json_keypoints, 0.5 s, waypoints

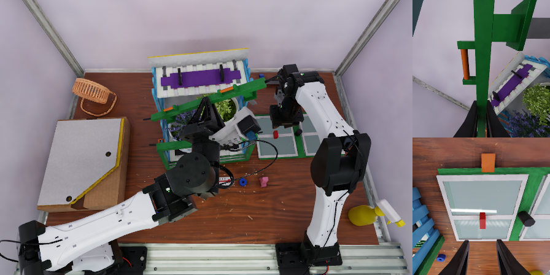R 419 -257 89, -2 0 -100, 3 -100 0, 38. L 301 5 424, 100 -6 8, 3 -58 -81, 12. Camera 9 11 875, 42 0 -91, -2 -100 -1
{"right": {"points": [421.3, -257.0, 208.6, 418.3, -227.5, 88.7, 420.0, -285.9, 88.5]}, "left": {"points": [181.9, 12.3, 414.2, 301.8, -4.3, 410.6, 300.9, 14.3, 436.6]}}

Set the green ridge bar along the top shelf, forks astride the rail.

{"right": {"points": [419.4, -256.5, 208.5, 414.2, -227.3, 88.6, 415.5, -285.4, 88.5]}, "left": {"points": [247.3, -14.2, 392.0, 367.4, -8.9, 385.1, 366.8, -5.5, 404.8]}}
